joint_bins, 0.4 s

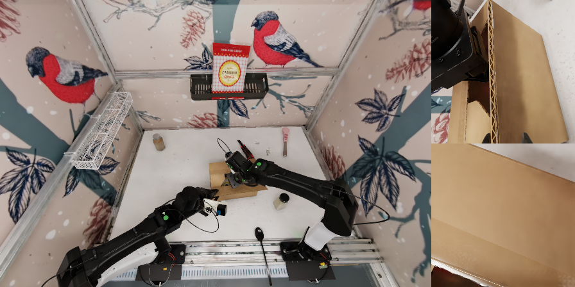R joints 50 96 76 -43 11 20, 285 -16 140, 43 22 -88, 45 -89 0, 0. L joints -51 45 27 -8 -1 61, 191 70 174, 57 -69 -45, -63 0 -78, 23. Camera -118 70 874, 64 0 -77, -2 -100 -1

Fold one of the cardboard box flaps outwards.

128 128 128 128 128 128 0 129 128 128 128 129 127 25
